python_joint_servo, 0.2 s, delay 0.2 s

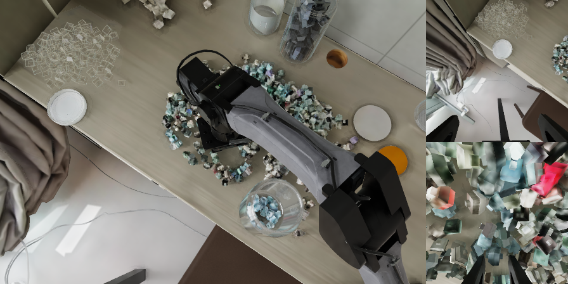R joints 40 132 111 -70 1 28, 339 -29 29, -3 -2 -100, 20 -98 2, 28. L joints 12 77 98 -83 8 10, 280 352 295, 46 -2 -89, 0 -100 3, 92. Camera 152 3 760, 25 0 -97, -4 -100 -1
right.servo_j([0.692, 2.311, 1.943, -1.226, 0.013, 0.488])
right.gripper.move(0.028)
left.servo_j([0.215, 1.349, 1.711, -1.456, 0.131, 0.178])
left.gripper.move(0.092)

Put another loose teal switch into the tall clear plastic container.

right.servo_j([0.694, 2.305, 1.931, -1.194, 0.015, 0.480])
